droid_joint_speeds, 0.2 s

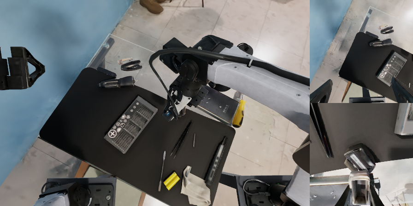R joints 43 126 105 -72 1 -97, 306 -28 65, -3 -3 -100, 64 77 -4, 27. L joints 12 78 100 -84 7 11, 279 348 317, 48 -2 -87, -2 -100 1, 92. Camera 118 85 587, 32 -2 -95, -1 -100 2

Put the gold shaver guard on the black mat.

[0.65, -0.12, -0.17, 0.03, 0.01, 0.90, 1.00, 0.00, 0.00, 0.00, 0.00, 0.00, 0.00, 0.00]
